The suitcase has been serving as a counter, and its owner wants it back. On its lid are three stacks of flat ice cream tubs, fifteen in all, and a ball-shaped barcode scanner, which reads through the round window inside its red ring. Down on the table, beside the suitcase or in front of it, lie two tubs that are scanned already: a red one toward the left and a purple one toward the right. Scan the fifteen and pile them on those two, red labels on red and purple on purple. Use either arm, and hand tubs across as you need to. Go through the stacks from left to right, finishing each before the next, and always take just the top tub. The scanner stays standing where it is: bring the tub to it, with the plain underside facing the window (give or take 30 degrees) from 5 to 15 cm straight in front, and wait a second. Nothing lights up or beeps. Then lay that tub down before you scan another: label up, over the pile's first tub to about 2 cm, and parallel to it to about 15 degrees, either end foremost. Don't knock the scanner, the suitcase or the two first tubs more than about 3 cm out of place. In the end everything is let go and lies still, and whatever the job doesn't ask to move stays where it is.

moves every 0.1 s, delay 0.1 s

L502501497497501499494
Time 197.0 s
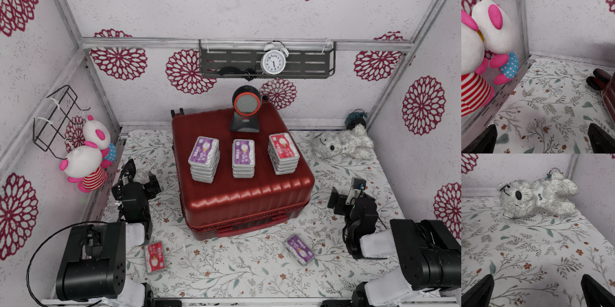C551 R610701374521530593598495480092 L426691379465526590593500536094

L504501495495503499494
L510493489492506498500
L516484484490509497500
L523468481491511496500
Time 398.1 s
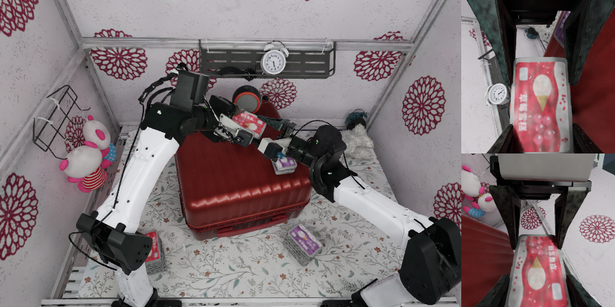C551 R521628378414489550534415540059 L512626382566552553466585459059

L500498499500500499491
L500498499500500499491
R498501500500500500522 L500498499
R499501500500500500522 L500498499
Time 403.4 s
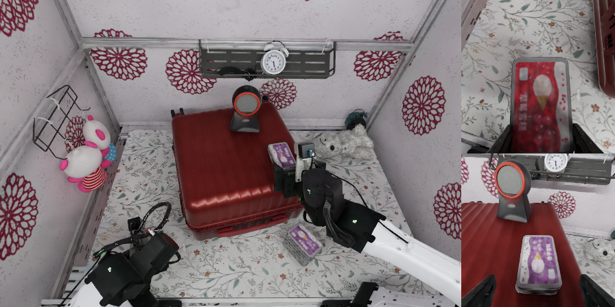C551 R546644361481526595598499521088 L449692315482581556595499532060

hold
hold
hold
R501505501496500498500 L501500500500500500521
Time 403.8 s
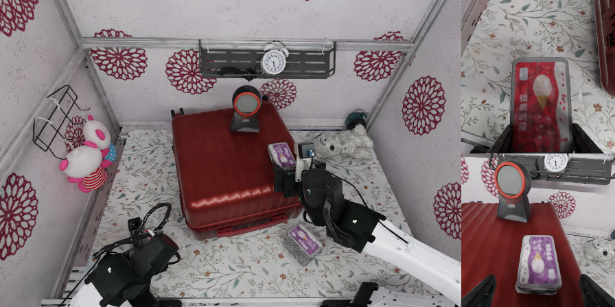C551 R546644361481526595598499521088 L449693315481581556595501531060

R502510501493499496500 L501500500500500500521
R503517499484498493500 L501500500500500500516
R503524496476497490500
R507525493470498490500 L500495500498501500500
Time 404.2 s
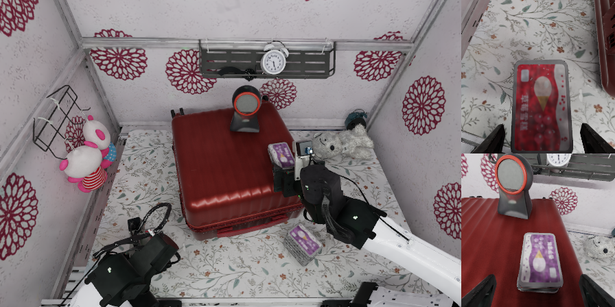C551 R545644361480533592598497522088 L449692315481580556595501531078

R509527489466499489500 L499490501497501501500
R509525493469500492500 L497479498497501501500
R506521499474500495500 L497470494496500501500
R502520509484500499500 L503471495498501499500
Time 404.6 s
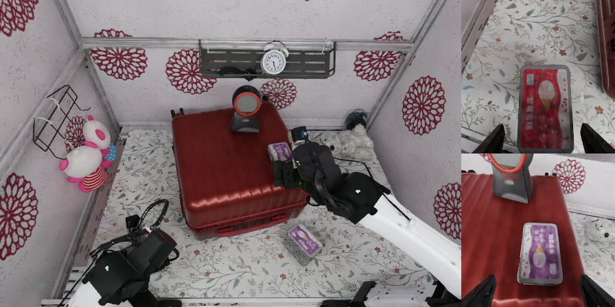C551 R545645362482556581597497523088 L447688315479580556595502532079

R496516518491500501500 L507477498499501497500
R495514519497500502500 L506489499
R494510520501500502500 L503495499
R497508515 L502498499
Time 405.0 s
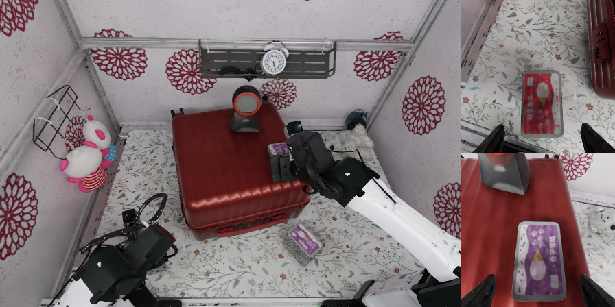C551 R545649367483563576598499522088 L448682315480580556595502532079

R499510512501500501500 L503498499
R501516508499500498500 L503498499
R502520505497500497500 L503498499
R503519503497500497500 L503498500
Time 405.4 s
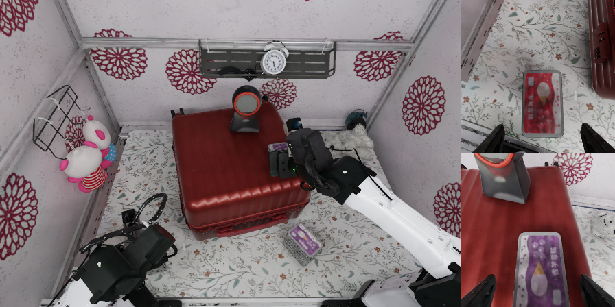C551 R544648370482561577598502521088 L448682315480580556595502532079

R503516503497500497500 L503499500
R503513503498500497500 L503500499
R503512502498500498500 L502500499
R503511502
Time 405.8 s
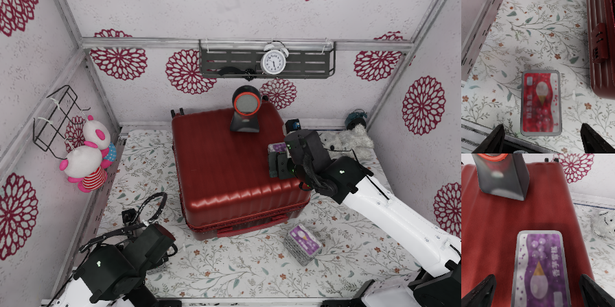C551 R544650370483562577598501521088 L449681315481581556595501532079

R503511502
R502510501
R501507501
R500504500
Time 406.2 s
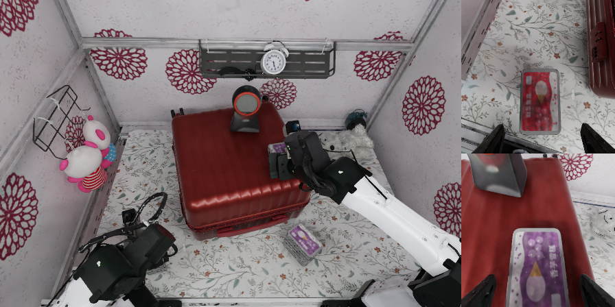C551 R545652370484563576598500520088 L449681315481581556595500532079

hold
hold
hold
hold
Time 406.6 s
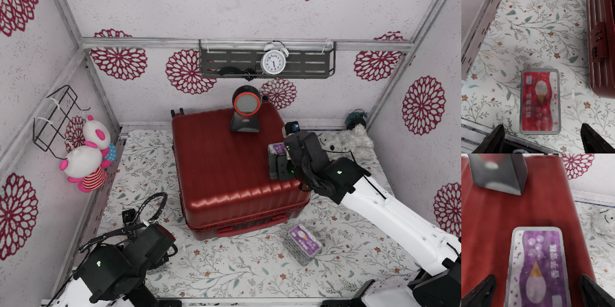C551 R544653371484563576598500521088 L449681315481581555595500532079

R500500500500500500462
R500500500500500500462
R500500500500500500480
R500500500500500500492
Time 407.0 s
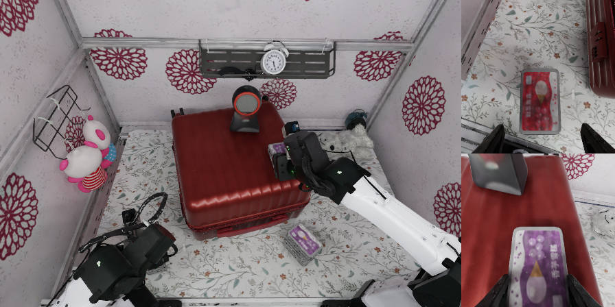C551 R544653371484563576598500521059 L449681315481581555595500532079

R500500500500500500492
R501500500500500500492
R502497498498500499490
R504495496497500498490
R499478499502495494490
R493462502508490490490
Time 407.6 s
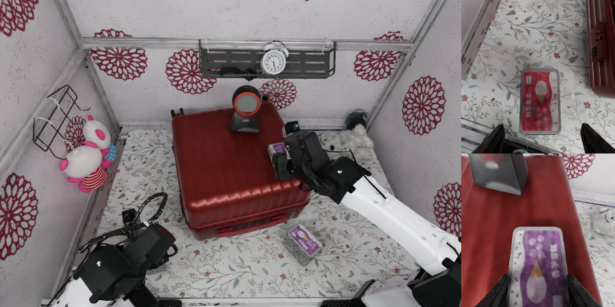C551 R545653370484564575598499522059 L449681315481581555595500532079

R481445510521483488490
R473435515532477486490
R468438515538474484490
R466438514541473484490
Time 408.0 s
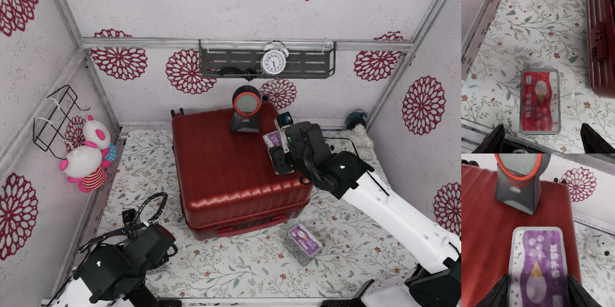C551 R540642374478554581592483536059 L449681315481581555595500532079

R467446509541473483490
R468447504541473484490
R469448500542473485490
R469447498543473486490
